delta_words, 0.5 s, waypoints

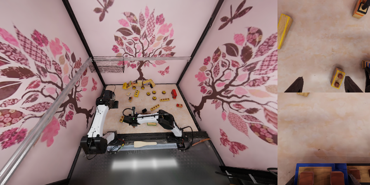R -47 829 366, -3 71 71, 100 0 5, 63. L -237 670 394, -1 90 43, 100 0 3, 55. Camera 871, 0 77 64, 100 0 0

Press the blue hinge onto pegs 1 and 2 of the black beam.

R right 5 away 7 tipright 1 open 15 L right 10 up 2 away 51 tipaway 1 cw 5 close 12
